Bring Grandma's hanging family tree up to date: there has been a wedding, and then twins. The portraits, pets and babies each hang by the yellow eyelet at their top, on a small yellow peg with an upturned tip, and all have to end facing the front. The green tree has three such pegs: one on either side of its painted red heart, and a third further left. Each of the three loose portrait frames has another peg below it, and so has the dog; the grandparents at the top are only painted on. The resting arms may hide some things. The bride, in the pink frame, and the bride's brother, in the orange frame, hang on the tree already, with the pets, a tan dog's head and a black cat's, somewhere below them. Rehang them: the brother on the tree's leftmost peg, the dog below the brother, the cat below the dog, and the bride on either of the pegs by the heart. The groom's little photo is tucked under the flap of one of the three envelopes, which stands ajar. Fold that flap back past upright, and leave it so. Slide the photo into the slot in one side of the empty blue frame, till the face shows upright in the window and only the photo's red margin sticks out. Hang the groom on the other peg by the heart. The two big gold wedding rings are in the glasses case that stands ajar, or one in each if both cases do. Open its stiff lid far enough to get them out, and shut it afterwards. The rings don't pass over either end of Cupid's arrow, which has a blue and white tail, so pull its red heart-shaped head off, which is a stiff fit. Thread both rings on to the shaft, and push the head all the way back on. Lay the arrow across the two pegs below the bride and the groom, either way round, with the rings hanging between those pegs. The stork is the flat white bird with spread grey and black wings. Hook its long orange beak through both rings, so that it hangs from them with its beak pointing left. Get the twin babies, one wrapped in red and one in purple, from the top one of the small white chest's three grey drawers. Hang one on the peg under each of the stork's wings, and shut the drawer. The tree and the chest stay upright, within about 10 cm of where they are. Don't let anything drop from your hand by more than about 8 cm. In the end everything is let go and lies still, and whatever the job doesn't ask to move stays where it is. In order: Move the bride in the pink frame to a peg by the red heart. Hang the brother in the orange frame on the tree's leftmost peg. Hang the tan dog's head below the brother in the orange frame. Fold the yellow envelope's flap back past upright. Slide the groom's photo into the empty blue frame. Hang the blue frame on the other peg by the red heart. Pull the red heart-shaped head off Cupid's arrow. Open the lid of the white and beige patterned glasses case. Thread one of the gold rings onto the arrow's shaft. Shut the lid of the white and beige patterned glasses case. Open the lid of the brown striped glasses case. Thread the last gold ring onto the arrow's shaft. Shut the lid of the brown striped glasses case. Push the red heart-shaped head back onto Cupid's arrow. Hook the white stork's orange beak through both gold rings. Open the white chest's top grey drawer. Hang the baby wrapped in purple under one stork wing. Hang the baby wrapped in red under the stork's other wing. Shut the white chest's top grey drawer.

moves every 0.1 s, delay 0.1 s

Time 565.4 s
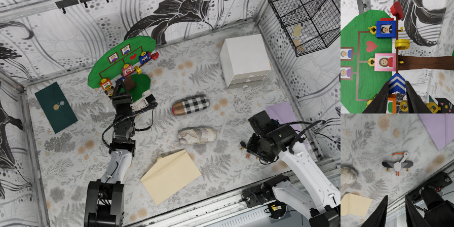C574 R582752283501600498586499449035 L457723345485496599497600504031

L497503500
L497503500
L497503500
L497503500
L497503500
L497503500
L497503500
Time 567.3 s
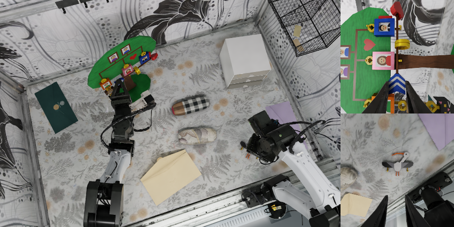C574 R582752283501600498586499449035 L456724344485497599498600502031

L498499500
L499498500
L500498500
L499497500
L499498500
L499497500
L500497500
L500497500
L500498500
L500497500
L500497500
L500497500
L500497500
L500497500
L500498500
L500498501
L500498501
L500498501
L500498501
L500498501
L500498501
L500498501
L500498501
L500498501
L500498501
L500498501
L500498500
L500498500
L500498500
L500498500
L500498501
L500498501
L500498500
hold
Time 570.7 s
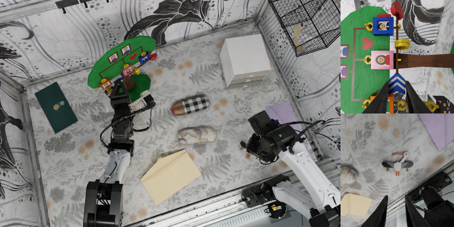C574 R582752283501600498586499449035 L456724345485498599498600502031

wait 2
L501500500
L501501500500499499490
L501502500
L501503500499499499490
L501502500
L501502500
L502502500
L502502500
L502501500
hold
L502501500
L502501500
L502501500
hold
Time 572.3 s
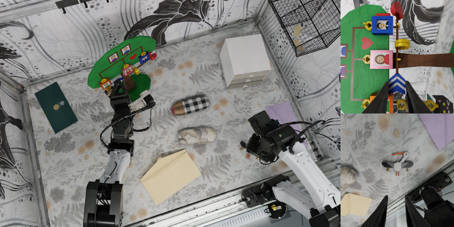C574 R582752283501600498586499449035 L455725345484498599498600501031

hold
hold
L500501500500499500514
L500501500500499500509
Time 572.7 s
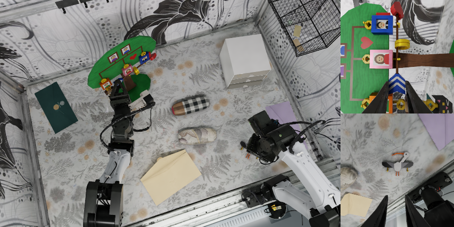C574 R582752283501600498586499449035 L455725345483499599499600501031

L500501500500499500508
L501502500
L502503500
L502503500
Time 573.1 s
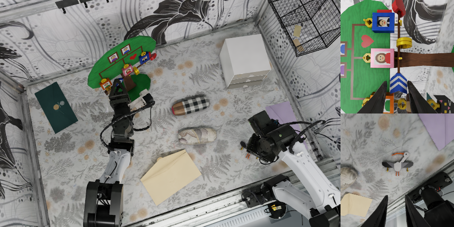C574 R582752283501600498586499449035 L455724345482498598499600502040

L502503500
L502503500499501500540
L502503500499501500540
L502503500499501500534
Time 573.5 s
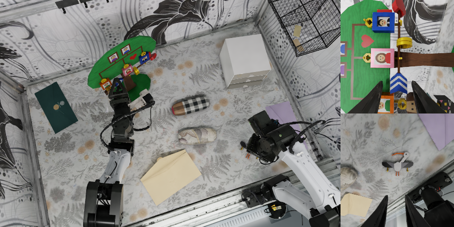C574 R582752283501600498586499449035 L455724345482498598499600502068

L502503500499501501512
L502503500499501501507
L502503500
L502503500
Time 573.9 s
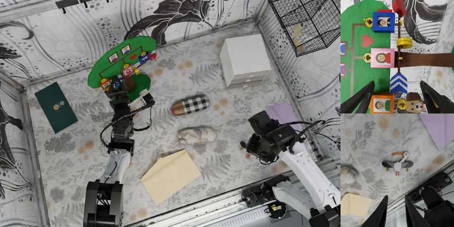C574 R582752283501600498586499449035 L455724345482498598500600502091

L502503500
L504501497
L506498495
L507495491
L506495488
L504498480
L502504473496499501500
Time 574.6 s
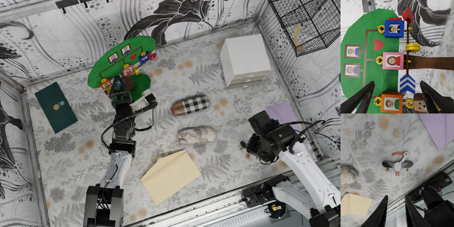C574 R582752283501600498586499449035 L458719343484495599500600505091

L502507469495499501500
L502507472495499501500
L501507476496499501500
L499511485496498501500
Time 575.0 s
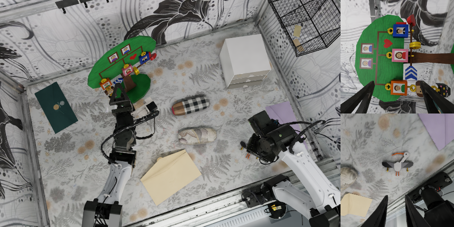C574 R582752283501600498586499449035 L460715334484495599500600505091

L498514487495498501500
L498515489495498501500
L499514487495499502500
L499511488496499501500
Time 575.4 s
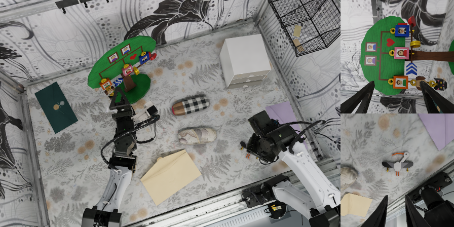C574 R582752283501600498586499449035 L460714330484495599500600505091

L499511489496499501500
L499512489495499501500
L499514489495499502500
L498515492495499502500
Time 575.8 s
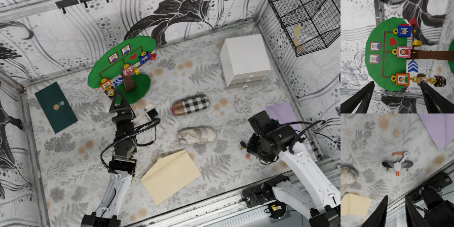C574 R582752283501600498586499449035 L460712327484494599500600506091

L498516495495499502500
L498517497495498502500
L498517498495499502500
L498517498495499502500
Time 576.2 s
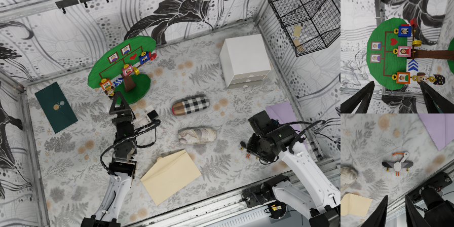C574 R582752283501600498586499449035 L461712326484494599500600506091

L497516498495499502500
L497517498495499502500
L497516498495499502500
L497516498495499502500
L497516498495499502500
L497516498495499502500
L497515498496499502500
L497515498496499502500
L497515498496499502500
L497515498496499502500
L497515498496499502500
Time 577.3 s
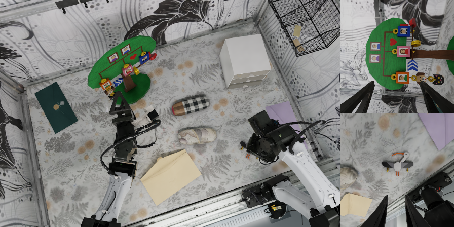C574 R582752283501600498586499449035 L461713326484495599500600505091

L497512498496499501500
L498508499
L499505500
L499504500
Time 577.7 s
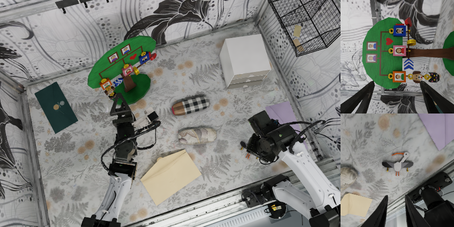C574 R582752283501600498586499449035 L460715325484498599499600502091

L499504500
L499503500
L498503500
L499503500
L499503500
R500507499502500499500 L499503500
R499515498504500497500 L499503500
R499521497506501496500 L499503500
R499521499508501496500 L499503500
R499517503509503497500 L499503500
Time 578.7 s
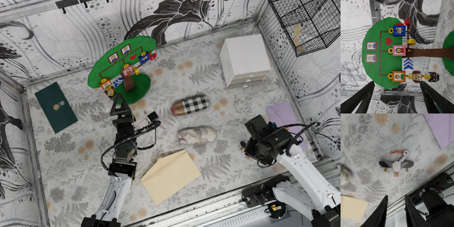C574 R582756281503600499587497451035 L460716325483498599499600502091

R500514505508503498500 L499503500
R500511506507503498500 L499503500
R500510505506502498500 L499502500
R499509504506502498500 L499502500
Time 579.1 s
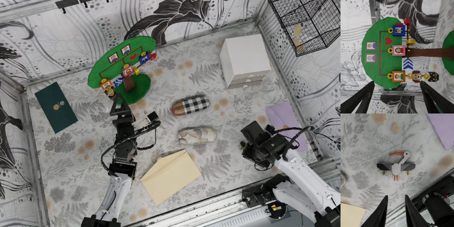C574 R582761280505600504587497450035 L460716325483498599499600502091

R500510503506502498500
R500509503506502498500
R501507503505502498500
R501503504504502499500
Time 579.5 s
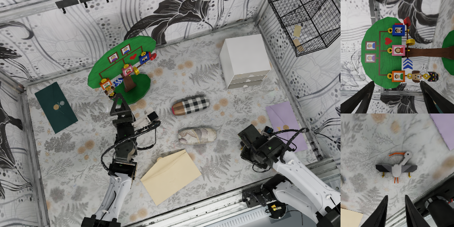C574 R582764280507599508587498450035 L460716325483499599499600501091

R501502504503502499500
R501501503
R501501502
R502501502
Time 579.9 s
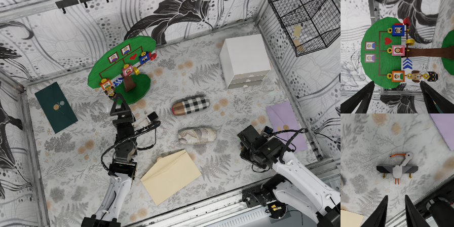C574 R581765281507599509586498449035 L460716325483499599499600501091

R502501502
R502501501
R501501501
R501501502
R502501502
R502501502
R502501502
R502501502
R502501502
R502501501
hold
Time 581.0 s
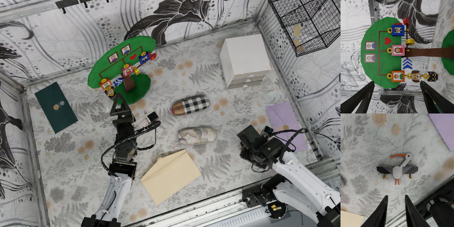C574 R582765281508599510586498449035 L460716325483499599499600501091

hold
hold
hold
R500509500
R500516499
